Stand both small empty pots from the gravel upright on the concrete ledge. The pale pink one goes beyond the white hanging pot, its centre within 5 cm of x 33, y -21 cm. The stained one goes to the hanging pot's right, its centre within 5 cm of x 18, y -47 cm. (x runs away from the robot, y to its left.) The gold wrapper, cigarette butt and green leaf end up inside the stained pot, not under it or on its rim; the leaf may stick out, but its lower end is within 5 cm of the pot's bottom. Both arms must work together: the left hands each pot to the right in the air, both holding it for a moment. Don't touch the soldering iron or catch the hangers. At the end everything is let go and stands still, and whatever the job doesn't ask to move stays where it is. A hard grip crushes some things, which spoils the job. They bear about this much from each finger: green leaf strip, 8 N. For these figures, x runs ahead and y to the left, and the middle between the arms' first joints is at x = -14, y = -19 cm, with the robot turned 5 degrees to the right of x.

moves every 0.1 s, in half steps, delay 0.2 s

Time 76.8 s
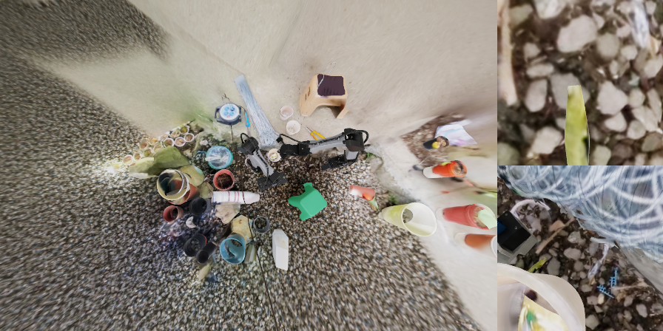C577 R556760337456585530574516565006 L526810319521593530597477503009

L550368477482422435500
L558370478480422431500
L559366480480418429500
L555360487481412427500
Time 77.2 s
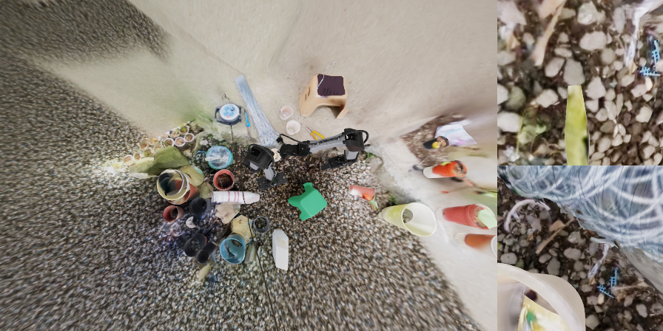C577 R556760337456585530574516565006 L523791317523592532584464542009

L557354494481408425500
L560350498481404423500
L568356506481402421500
L573362513481400419500
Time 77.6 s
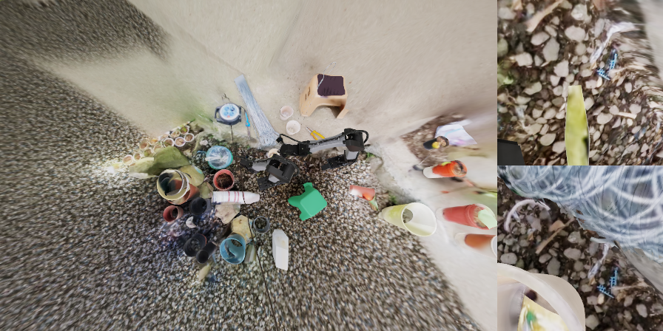C577 R556760337456585530574516565006 L523768316528589535544455578009

L579374523481400419500
L580384531481402419500
L578396539483406423500
L573406543483410425500
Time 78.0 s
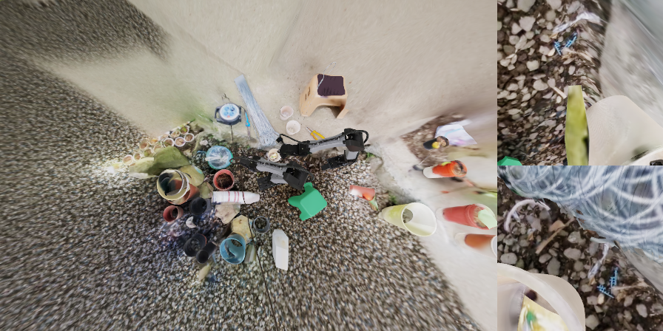C577 R556760337456585530574516565006 L530751318535585540492460591009

L567422544483416427500
L563432546484420429500
L555452544486428435500
L549466541488436443500
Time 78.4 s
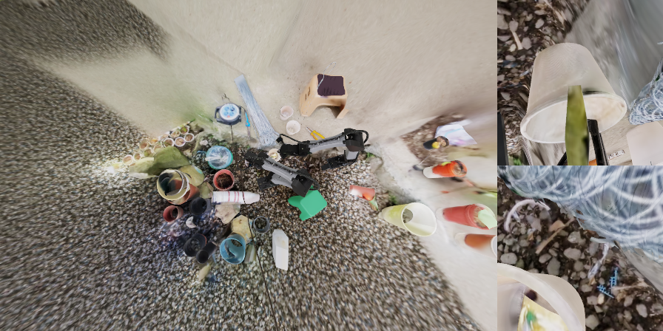C577 R556760337456585530574516565006 L537743323540581544455476586009

L540480539493450453500
L534492534497460460500
L526494526500472468500
L521490521506482476500
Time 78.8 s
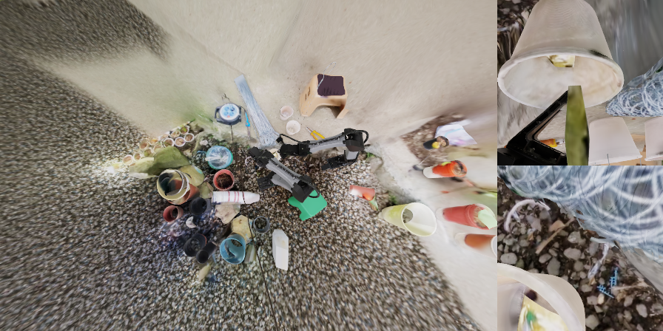C577 R556760337456585530574516565006 L541741327542578547431494572009

L517484517509490483500
L517484513511496485500
L519484511511498485500
L521484509511500485500
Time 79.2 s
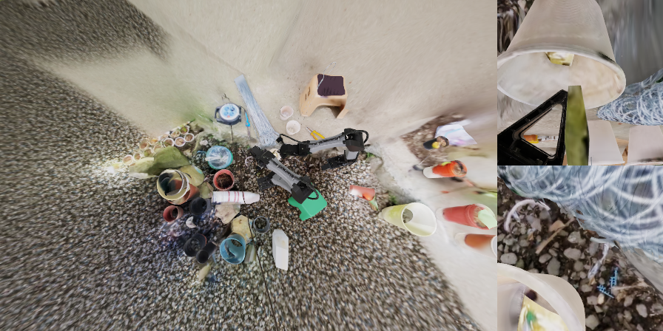C577 R556760337456585530574516565006 L541742328542577548427497568009

L519486509511500487500
L514488507509500491500
L510492505506500494500
L506494502
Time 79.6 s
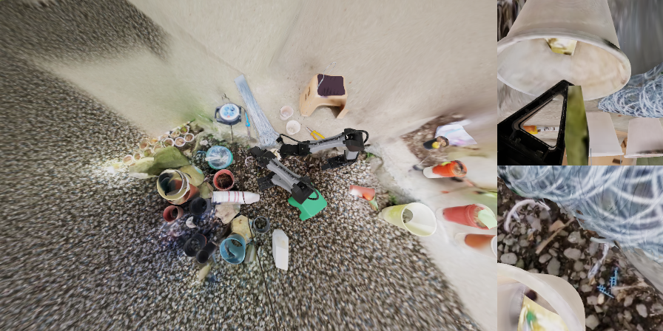C577 R556760337456585530574516565006 L543740329545573551426498567009

hold
hold
hold
hold
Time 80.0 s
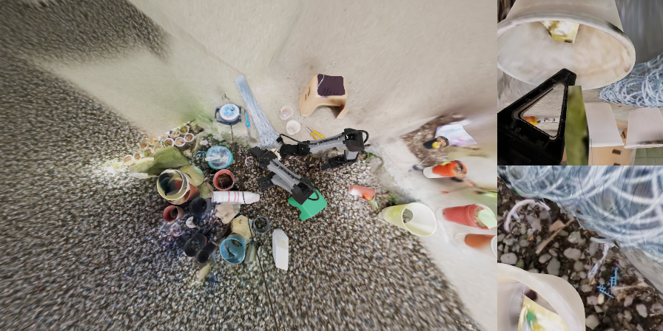C577 R556760337456585530574516565006 L544739330546572552426498567009

L504528504
L507554510500498500500
L509576517
L500580524502494500500
L492568532506492504500
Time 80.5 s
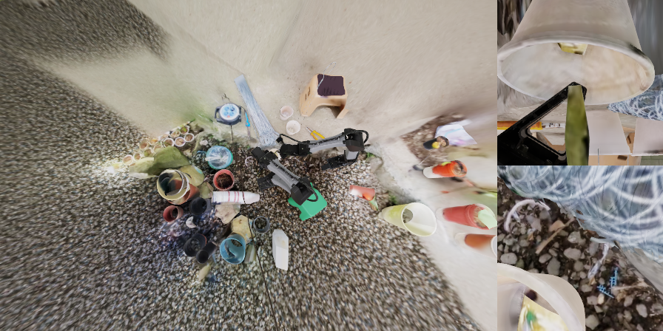C577 R556760337456585530574516565006 L548748329549572550427502568009

L488558533508492506500
L486538531509492509500
L482526529509494509500
L481514523507494508513
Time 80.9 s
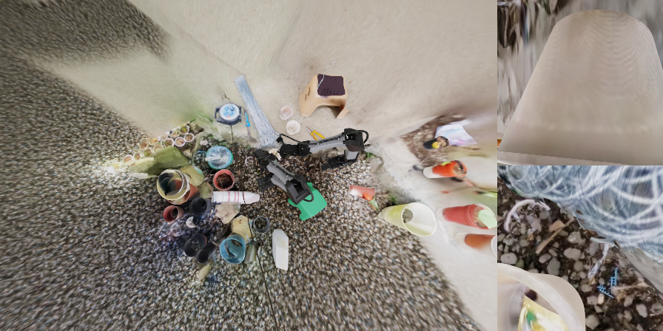C577 R556760337456585530574516565006 L549758331549570552426502567009

L483508517504496506513
L487504509502496506508
L492504505
L492504503
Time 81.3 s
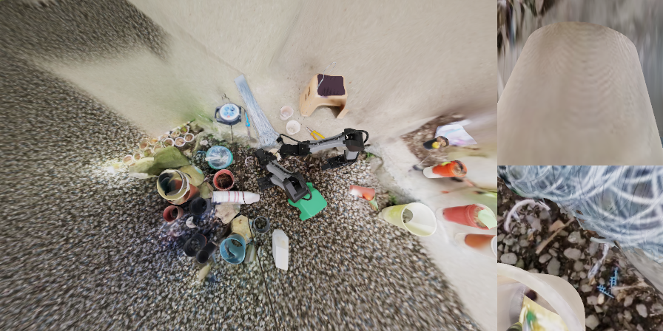C577 R556760337456585530574516565006 L548759333547570554425500566021

L492506501
L488494495
L487482491
L481454481
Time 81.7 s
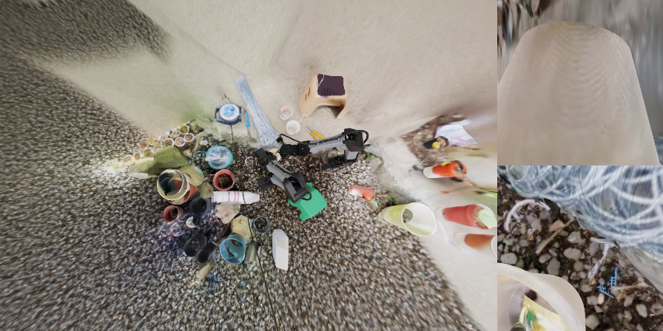C577 R556760337456585530574516565006 L547759333546570554424500565022

L474426474
R528492500494506500495 L462414472
R556482502490512497495 L462418464500510498500
R608466503488520497495 L474436460498512494500
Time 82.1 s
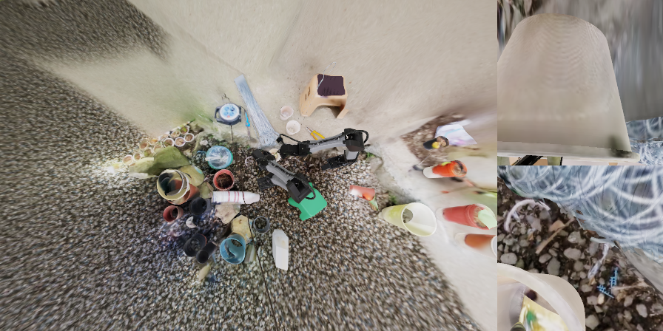C577 R556760337456585530574516565006 L540750332541572557421496561022

R642450507486526497495 L484448463499516492500
R667444517490530497495 L504464474501516492500
R673444525494532498495 L511472485504514496500
R670456541496534496495 L517482491504510496500
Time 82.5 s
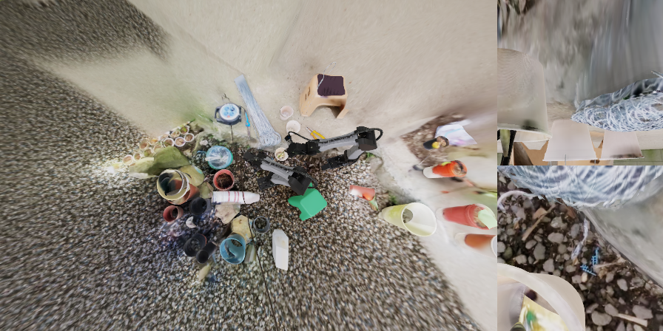C577 R578750338459586530581519555006 L533743327543572554422499563022

R669466557498538494495 L512484495502506496500
R663474580499542492495 L508484499
R664478593497544490495 L506484498
R660482602497546488495 L504486500
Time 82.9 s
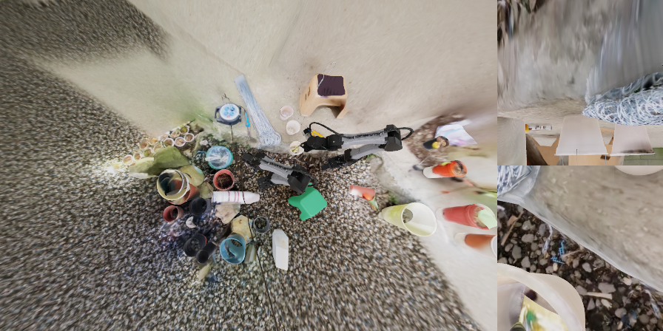C577 R602740349463585538590523537006 L535743326546572553425500566022

R654488600495544486495 L502490502
R648496596493542486495 L500494502
R644502593491542487495
R637508589491544489495
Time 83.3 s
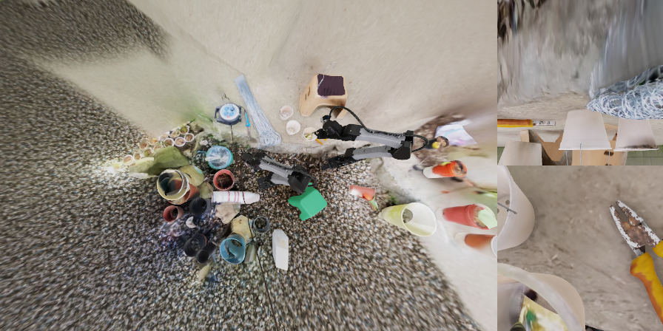C577 R627734369478585549597522505006 L536741326547571553425500566022

R625510588490544493495
R599516576492540499495
R580522573494536504495
R550540557497528510495
